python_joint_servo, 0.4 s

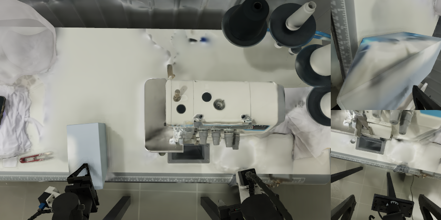R joints 26 59 75 -86 5 13, 173 -161 244, 35 8 -93, 21 -98 0, 93. L joints 2 32 23 -39 0 -94, 211 239 98, 67 3 -74, 74 10 67, 73. Camera 286 29 925, 15 -1 -99, 1 -100 2
right.servo_j([0.451, 1.023, 1.310, -1.498, 0.084, 0.224])
right.gripper.move(0.093)
left.servo_j([0.033, 0.566, 0.403, -0.674, -0.007, -1.639])
left.gripper.move(0.073)

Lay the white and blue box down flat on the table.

left.servo_j([0.198, 0.840, 0.443, -0.286, 0.166, -1.456])
